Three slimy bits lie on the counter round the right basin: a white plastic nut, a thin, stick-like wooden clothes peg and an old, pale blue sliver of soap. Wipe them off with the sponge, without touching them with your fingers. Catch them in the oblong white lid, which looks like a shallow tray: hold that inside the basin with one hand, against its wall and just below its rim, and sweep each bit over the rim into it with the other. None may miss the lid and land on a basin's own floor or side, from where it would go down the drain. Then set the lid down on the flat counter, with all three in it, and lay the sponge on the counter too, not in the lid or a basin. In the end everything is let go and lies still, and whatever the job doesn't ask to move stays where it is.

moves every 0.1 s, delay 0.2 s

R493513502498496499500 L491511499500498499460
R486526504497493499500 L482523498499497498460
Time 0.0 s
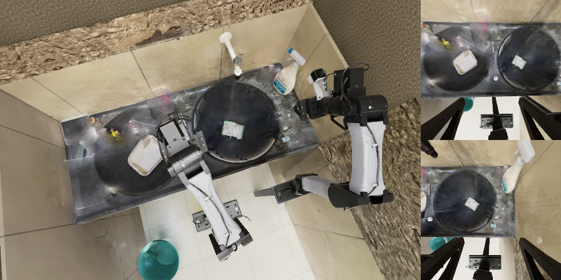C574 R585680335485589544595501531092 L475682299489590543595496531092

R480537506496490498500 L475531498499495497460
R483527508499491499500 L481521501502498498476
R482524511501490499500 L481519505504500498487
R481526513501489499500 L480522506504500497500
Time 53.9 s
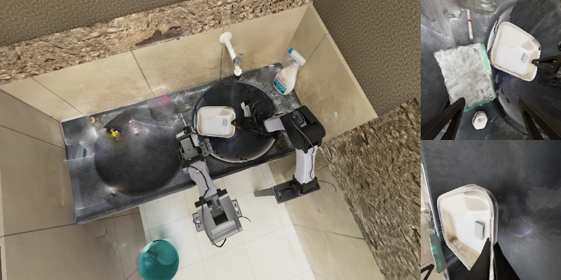C574 R528773351435572525574568496004 L484748314505583556593476528091

R501504498500500503497 L474488504510483519500
R501504498501500503497 L472488507511481521500
R501504498 L473489508512480522500
R501503498 L474489508512480522500
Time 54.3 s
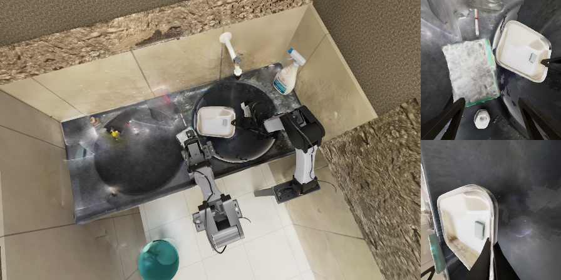C574 R528773351435572525573568496004 L484750312493582557594486532091

L474486508512482517500
L474484507511483512500
L475484507510485510500
L478485506509487508500
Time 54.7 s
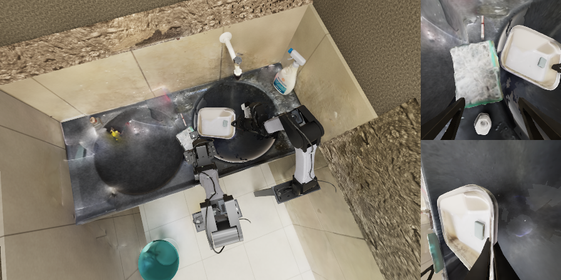C574 R528774351433570526572569497004 L483751313480579558593496537091

R501501498 L480486505508488508500
R501501498 L481486505508489507500
L483487505507490507500
L486487505506492506500
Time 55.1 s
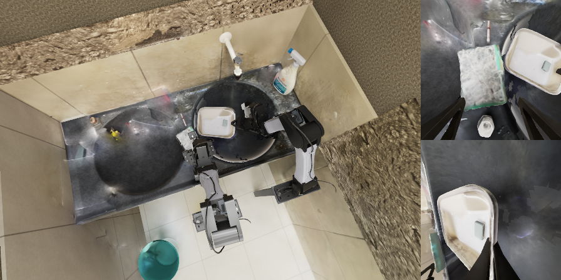C574 R528774351433570526572570497004 L481751313476577559591497542091

L489489504505495505500
L492492502503497504500
L496496501501498502500
L498499499
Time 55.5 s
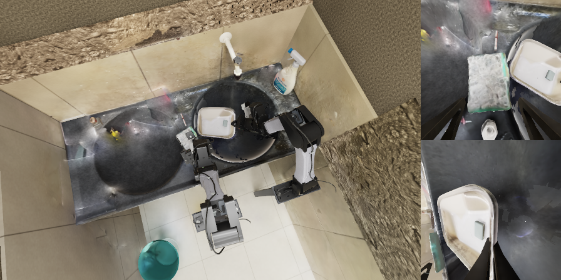C574 R528774351433570526572570497004 L478748314469572561588498547091

hold
hold
hold
L496507507500498500500
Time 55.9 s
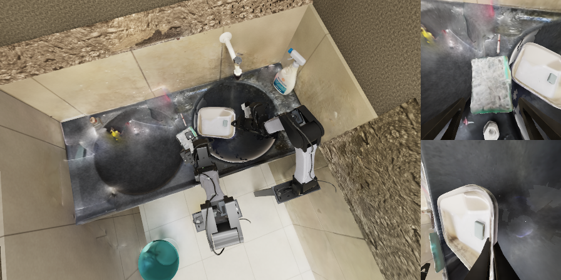C574 R528774351433570526572570497004 L477747314467572561588499548091

L492512512500496499500
L489515516501495499500
L490511517501495500500
L489503520504497501500
L489500521505498501500
L491502518504498501500
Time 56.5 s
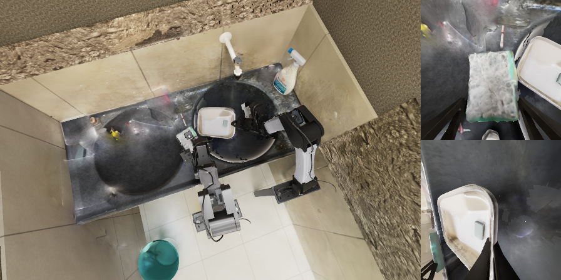C574 R528774351433570526572570497004 L476753316466574558586500551091

L492502514
L492502513
L491502514
L491504514
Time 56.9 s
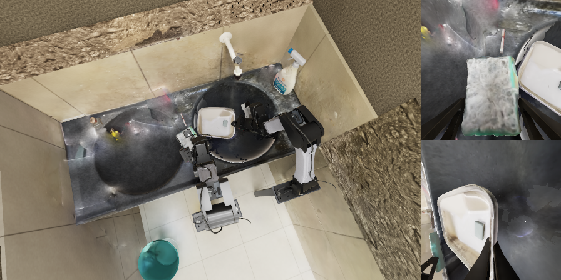C574 R528774351433570526572570497004 L475754318465572559586499552091

L491505514
L492503512
L493502510
L494500509
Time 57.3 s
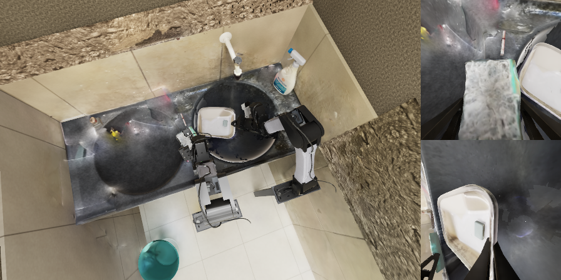C574 R528774351433570526572570497004 L474756320465572559585499552091

L495500508
L495501507
L495501507
L496501506
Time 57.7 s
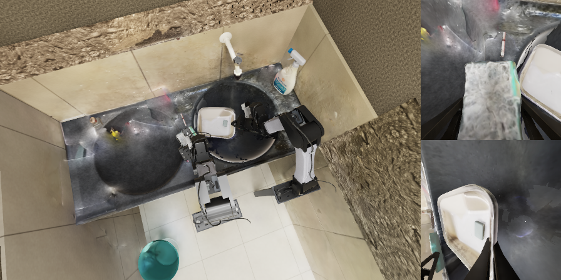C574 R528774351433570526572570497004 L474756321464572560585499552091

L498501503
hold
hold
hold
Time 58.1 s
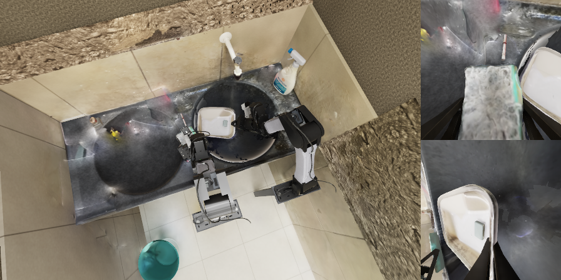C574 R528774350433570526572570497004 L473756322464571560585499553091

L500500500499501500464
L500500500499501499464
L501500500499501499481
L502501499499501499489
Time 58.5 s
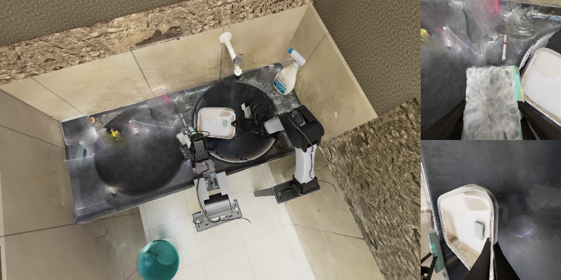C574 R528774350433570525572570497004 L472756322463571560585498553067

L503502498499501499489
L503502498499501499489
L503502498
L502502498
L502502499
L502501499
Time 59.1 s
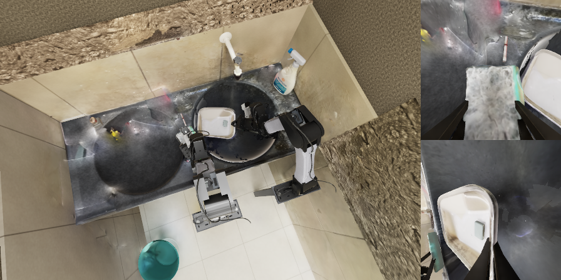C574 R528774350433570525572570497004 L472756322463571560584498554067

L505489498496507499490
L508477496493514498490
L503469502495521498490
L497465510499525499490
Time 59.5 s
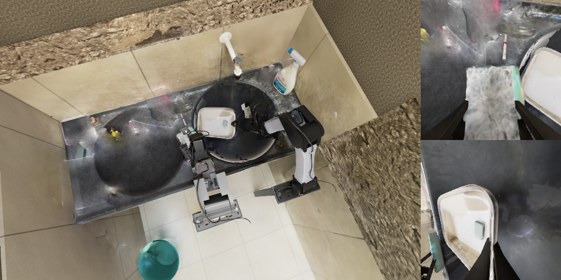C574 R528774350433570525572570497004 L473755322467574559587499550067

L494477512500528500490
L496488510498531500490
L498494509498532500490
L497499509497533500490
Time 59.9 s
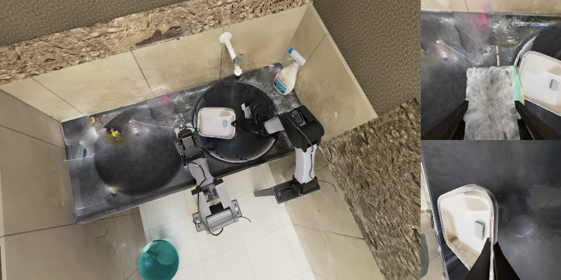C574 R528774350433570525572570497004 L468745325480574564595499531067

L498503508496533499490
L499504506496533499490
L500503506496533499490
L500504504497533498490
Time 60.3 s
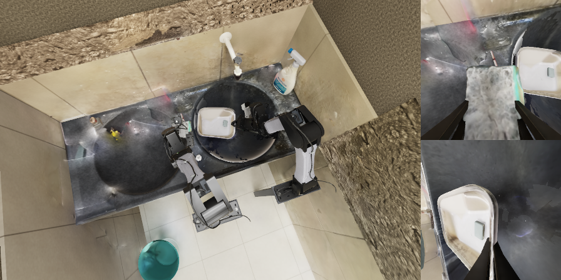C574 R528774350433570525572570497004 L463745328497576565600500504067

L500504503496533498490
L501505501496532497490
L502504500496532497490
L503504499496532496490
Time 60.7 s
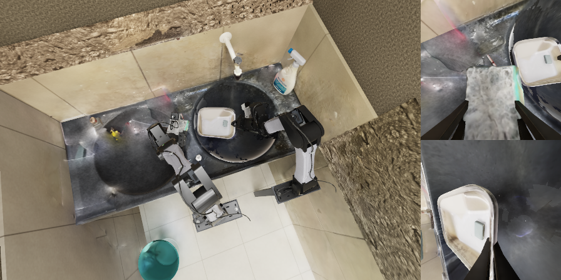C574 R528774350433570525572570497004 L458744332513578561597502476067

L503505497495531495490
L504506496495530495490
L508506492494530493490
L511506488493531492490
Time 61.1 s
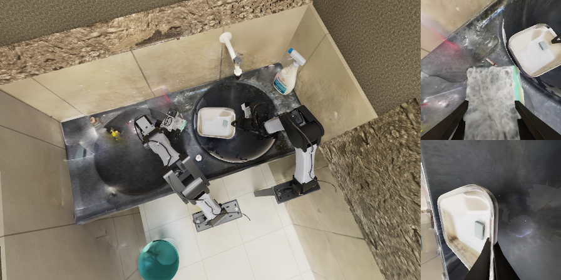C574 R528774350433570525572570497004 L452744336527580554587504450067

L513506485493531491490
L515506482492530490490
L516506480491529488490
L515505479490527488490
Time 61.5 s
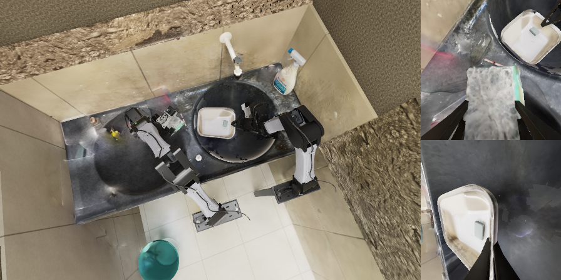C574 R528774350433570525572570497004 L449745338539582541569504428067

L512507484492520490490
L509508487494512492490
L507508490495507493490
L504508493496504495490
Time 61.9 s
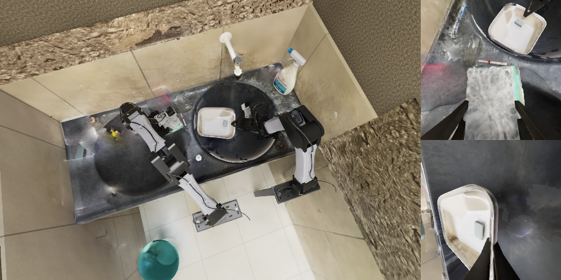C574 R528774350433570525572570497004 L448746339548582531552502415067

L502508495496502495490
L503509494495501495490
L503509494495501495490
L503510493495501495490
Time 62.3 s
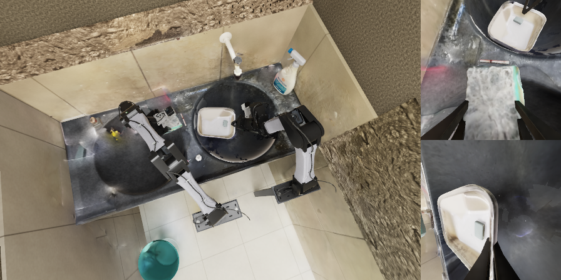C574 R528774350433570525572570497004 L446747342547582532549505413067

L503510493495501495490
L504510492495500495490
L506509490494500495490
L507509489494500494490
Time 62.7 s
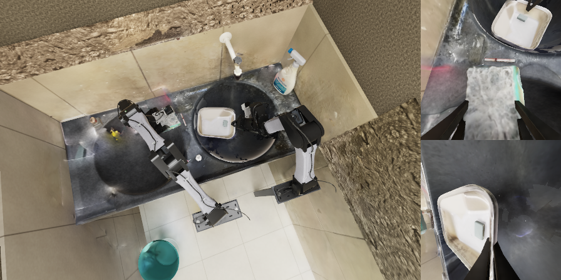C574 R528774350433570525572570497004 L444747344546582533549507413067

L507509489494500494490
L507509489494500494490
L508508488494500494490
L508508488494500494490
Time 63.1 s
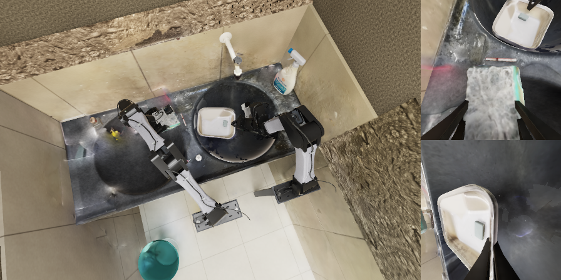C574 R528774350433570525572570497004 L444747344546582533549507413067

L507507489494500495490
L506505492496500496490
L504502495497500497490
L502499498
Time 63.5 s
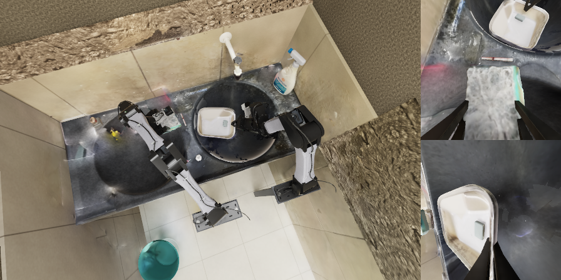C574 R528774350433570525572570497004 L446750341550582529549501413067

hold
hold
hold
hold
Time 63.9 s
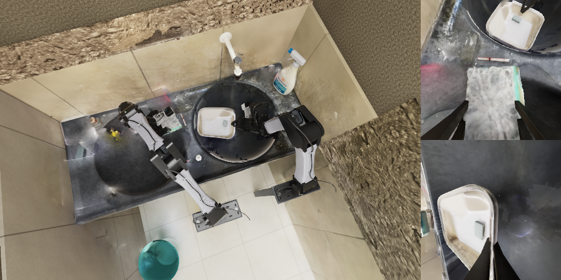C574 R528774350433570525572570497004 L446749340551582528549499413067

hold
R497501500 L500506504501499501490
R495502500501499501497 L500513507502498501490
R493502501 L501516505
R493501502 L503516503500498500490
R492502502 L503508506
R491502502 L503503509502499501490
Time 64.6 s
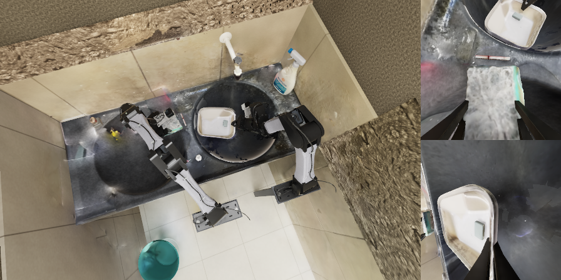C574 R528774350433570526572570496004 L447754340552581527549498413067

R491502501 L507502510501500501490
R492503501 L510502512501501501490
R493503501 L515502514501502501490
R493503502 L518502515501503501490
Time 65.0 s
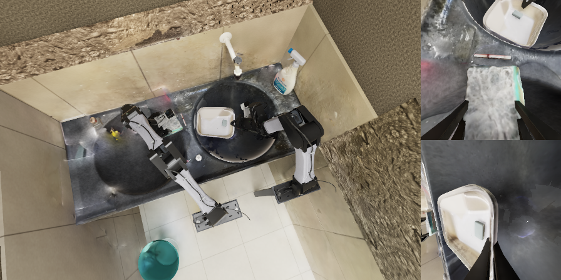C574 R527774351433570526571570496004 L447754340551582527549499413067

R494504502 L522502516501504501490
R494504501 L523501516501504501490
R495505500 L527501515501505501490
R495505500 L531501515501506501490
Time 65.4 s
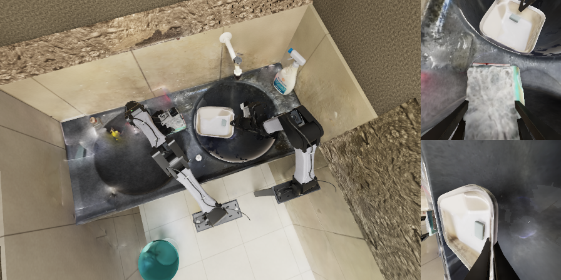C574 R526774351433570526571570496004 L452754343552582525544498410067

R496505501 L536501516501507500490
R498504501 L540500517500509501490
R499503501 L532500514500507502490
L530498512500506502490
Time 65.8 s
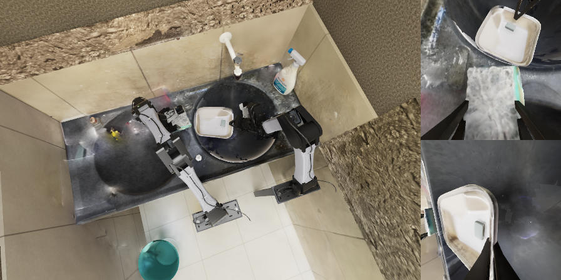C574 R525774351433569525571570497004 L461754346555581521538498408067

L527497509500504502490
L525497508500503502490
L521492507
L516488506
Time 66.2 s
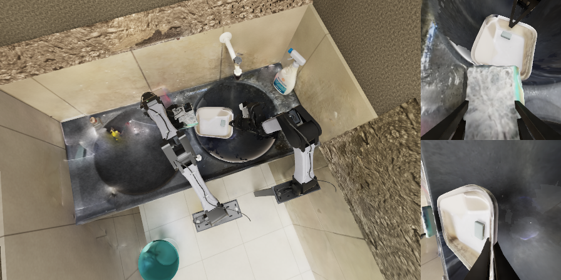C574 R525775351433569526571570497004 L468754349557581518533498406067

L512485505
L510482504
L508480503
L508477503
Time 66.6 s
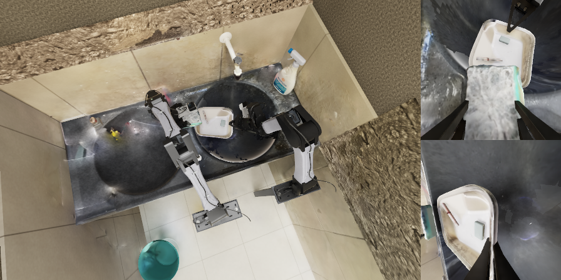C574 R525775351433569526571570497004 L471754350557581516531497405067

L508474503
L507473503
L506473503502499503490
L505473503502499503490
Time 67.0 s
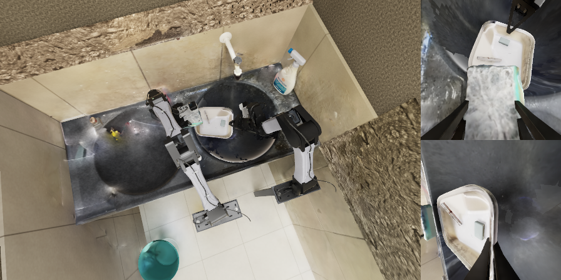C574 R525775351433569526571570497004 L473754350557580515531496405067

L503473503503499503490
L503474503503499503490
L503474504503499503490
L503474504503499503490
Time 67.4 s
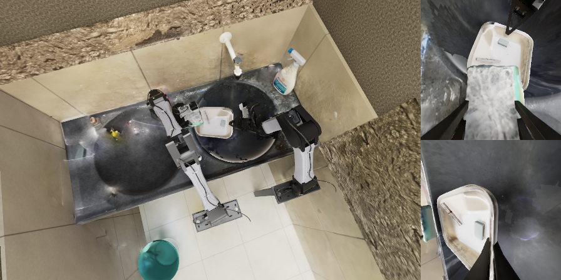C574 R525775351433569526571570497004 L473754350558580515531495405067

L503477503503500503490
L503484502
L501494500
L500503498
